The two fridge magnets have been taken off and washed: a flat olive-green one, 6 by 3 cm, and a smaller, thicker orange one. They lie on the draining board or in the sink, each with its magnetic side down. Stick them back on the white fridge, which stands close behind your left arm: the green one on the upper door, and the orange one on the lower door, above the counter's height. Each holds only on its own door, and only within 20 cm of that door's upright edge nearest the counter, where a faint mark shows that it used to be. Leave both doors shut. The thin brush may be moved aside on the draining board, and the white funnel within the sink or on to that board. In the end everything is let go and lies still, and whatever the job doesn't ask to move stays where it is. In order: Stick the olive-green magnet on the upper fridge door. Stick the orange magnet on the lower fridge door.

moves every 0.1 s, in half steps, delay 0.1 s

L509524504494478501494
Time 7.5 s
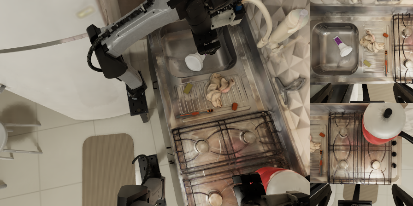C576 R570638219543589511522502402093 L548637337547588507519497402094

L518546511487456501494
L518592502481444510485
L518616492480442514488
L514638483480438516483
L515644481480434516488
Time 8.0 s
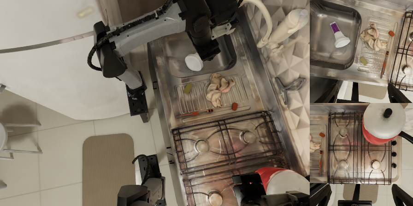C576 R570638219543589511522502402093 L549655336535594507542491410074

L518648478480430516484
L522650477480426516489
L518652476481430518494
L512652474485436519500
L505638479490450516500
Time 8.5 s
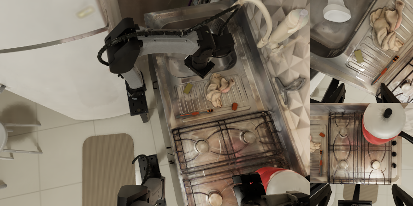C576 R570638219543589511522502402093 L548688329514599502574491434055

L499624479495462513500
L485598486497476512500
L472582487499486514500
L477548494500492510500
L486524497501496506500
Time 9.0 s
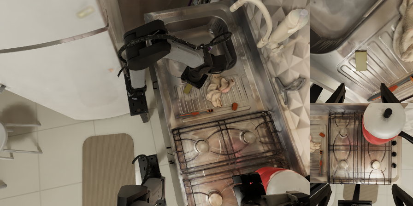C576 R570638219543589511522502402093 L545711325502600500586498448055

L494506499
L492504498
L488504497501498506500
L486504497501498506500
L486504497501498506500
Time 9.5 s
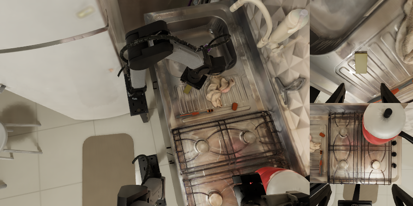C576 R570638219543589511522502402093 L545712325503600500586497449055

L486504499501500506500
L487504501501500506500
L489502502
L494502501
hold
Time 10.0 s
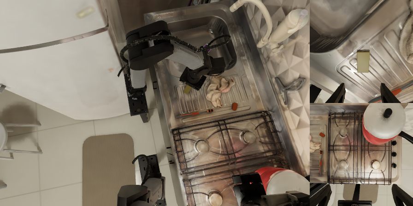C576 R570638219543589511522502402093 L544713325501600500586499450055

hold
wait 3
L512522501501500496500
L522546501499498494500
L520562501499498496500
L521560499
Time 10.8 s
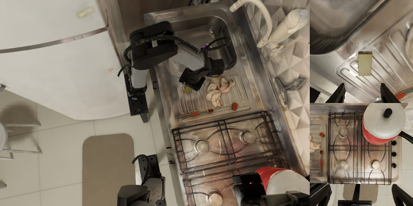C576 R570638219543589511522502402093 L543717325498600500587502450055

L523544499500500492500
L525532500500500490500
L521526499500500490500
L515524499500500492500
L513516499499500494495
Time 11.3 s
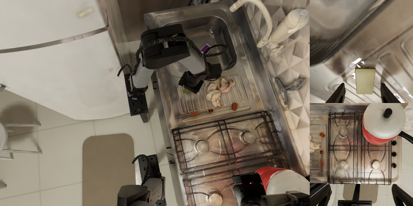C576 R570638219543589511522502402093 L543726325497600500587502450055

L515508499499500494495
L508508500501500496492
L508508500501498496492
L506508499500498498492
L504508501500498498492
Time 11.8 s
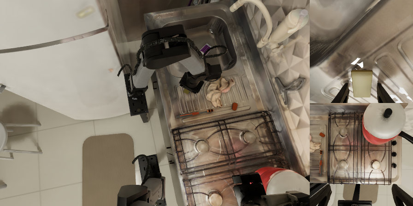C576 R570638219543589511522502402093 L545727324500600500586500450043

L500506502500498500492
L498506501500500502492
L498506501500500502492
L496506501500500502492
L496506499500500502492
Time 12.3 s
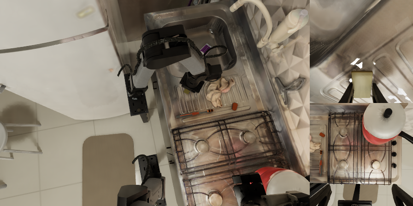C576 R570638219543589511522502402093 L545727324500600500587500450029

L496506499500500502492
L496506499500500502495
L496506499500500502495
L484480498499500506506
L472454497497500512500
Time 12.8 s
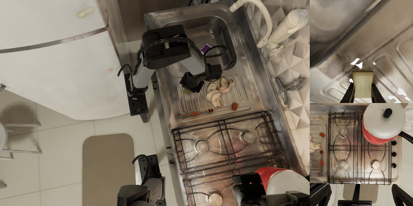C576 R570638219543589511522502402093 L545727324500600500587500450028

L480418497498500508500
L492382498
L520372503502500492500
L524386504501500488500
L504426501
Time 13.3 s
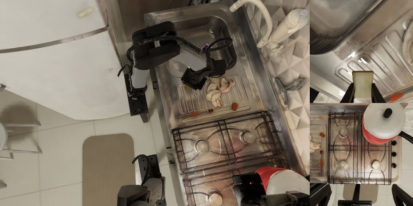C576 R570638219543589511522502402093 L545714325499600500587501450028

L492456498
L494468499
L502470499
L506470499
L508470500501500494500
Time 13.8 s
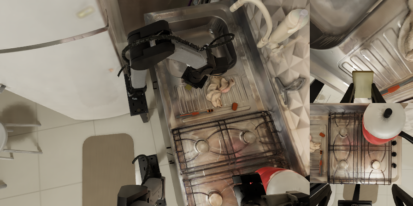C576 R570638219543589511522502402093 L544710324497600500587502450028

L510472500501500494500
L508480502
L504490501
L498498500
hold
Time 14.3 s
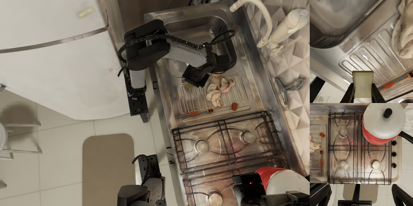C576 R570638219543589511522502402093 L545706324500600500587500450028

hold
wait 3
L456476514507524514500
L409450528513546530500
L376420538518560527500
L364406545520564521500
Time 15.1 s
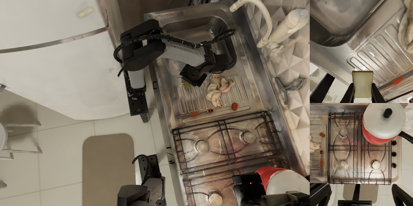C576 R570638219543589511522502402093 L539702326495600504581506441028

L355406547519564515500
L346418543519566517500
L347426537521564517500
L356428535523564516500
L369426530532560512500
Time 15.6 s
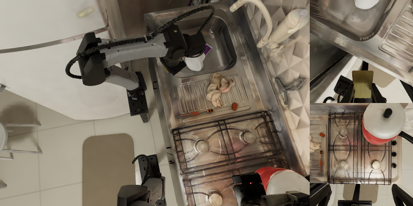C576 R570638219543589511522502402093 L516680336503598521559515421028

L380422529537556509500
L395408528550550508500
L407396529560544508500
L412384524571534513500
L412376522578522519500
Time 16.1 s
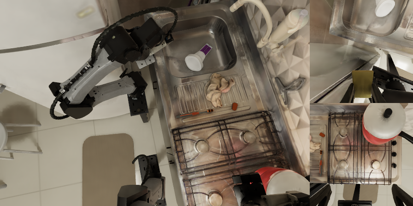C576 R570638219543589511522502402093 L492659341515585550542541419028

L408364515587504525500
L402352507592486528500
L415338496594482537500
L428328493591484542500
L413322477589462542500
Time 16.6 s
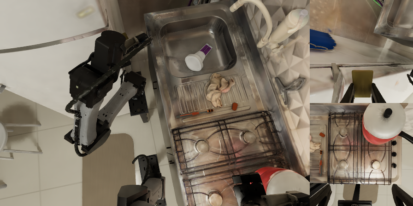C576 R570638219543589511522502402093 L471634338500548588539581456028

L398320461588444537500
L398346453576436526500
L401374450564436515500
L425420480544454506500
L446456510527470500500
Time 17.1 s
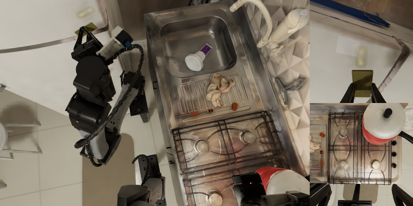C576 R570638219543589511522502402093 L452610329463503593528596508028

L470482538513486499500
L482488547507494498500
L489488545507498498500
L494488542505500497500
L498488541
